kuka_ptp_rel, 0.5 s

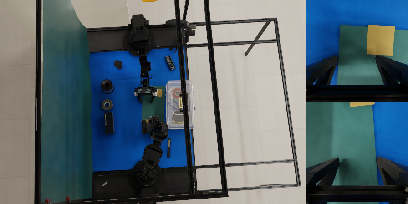R joints 6 16 45 11 -19 0, -28 -29 16, 0 75 -66, 99 -8 -9, 61. L joints -23 11 35 -149 -53 44, -41 154 17, 42 -8 -90, 1 -100 9, 61. Camera -38 548 2556, -1 -22 -98, -100 6 0

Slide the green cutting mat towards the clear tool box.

R: PTP_REL {A1 0.56, A2 0.22, A3 -0.24, A4 1.39, A5 -0.04, A6 -0.90}
R: GRIP(61.1)
L: PTP_REL {A1 -0.14, A2 -2.64, A3 2.11, A4 -0.20, A5 -0.36, A6 0.16}
